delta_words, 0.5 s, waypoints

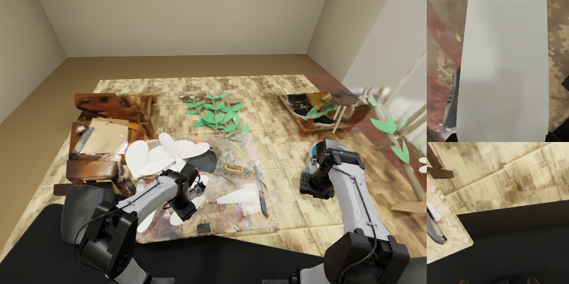R 347 659 330, 4 99 11, 95 -1 -31, 44. L -126 782 310, -1 100 -1, 68 0 -73, 63. Camera 838, 0 75 66, 100 0 0

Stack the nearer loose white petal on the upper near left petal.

R right 0 open 1 L left 133 up 4 near 10 ccw 22 close 4
